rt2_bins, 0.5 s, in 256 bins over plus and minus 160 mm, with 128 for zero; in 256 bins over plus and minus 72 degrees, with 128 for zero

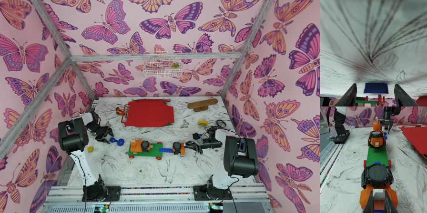R 230 -175 124, 5 95 -31, 100 -6 -1, 15. L 330 331 15, -14 -45 -88, 96 -27 -1, 56. Camera -107 -27 906, 63 0 -77, -1 -100 -1

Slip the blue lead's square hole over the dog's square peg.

0 128 128 128 128 128 128 216 128 128 128 128 128 128 217
